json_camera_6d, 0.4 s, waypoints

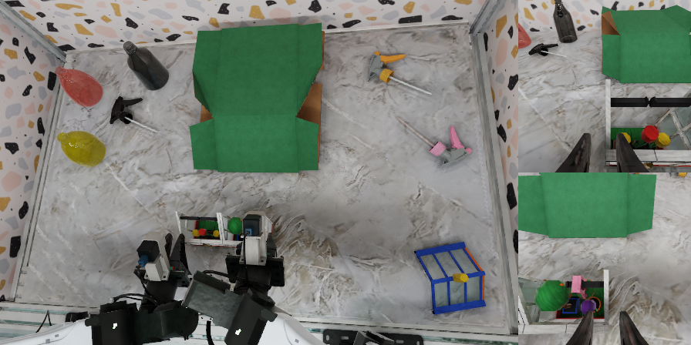R 7 130 711, 16 -53 83, 98 2 -18, 26. L -175 140 753, 11 -79 61, 99 1 -17, 23. Camera 844, -17 -27 -95
{"right": {"position": [0.007, 0.130, 0.711], "rotation": [-0.081, -0.847, -0.525, 0.983, 0.018, -0.181], "gripper": 0.026}, "left": {"position": [-0.175, 0.140, 0.753], "rotation": [-0.123, -0.618, -0.776, 0.986, 0.013, -0.167], "gripper": 0.023}}

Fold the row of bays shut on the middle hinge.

{"right": {"position": [0.011, 0.120, 0.725], "rotation": [-0.090, -0.847, -0.524, 0.982, 0.012, -0.188], "gripper": 0.025}, "left": {"position": [-0.168, 0.127, 0.763], "rotation": [-0.130, -0.626, -0.769, 0.984, 0.016, -0.179], "gripper": 0.023}}
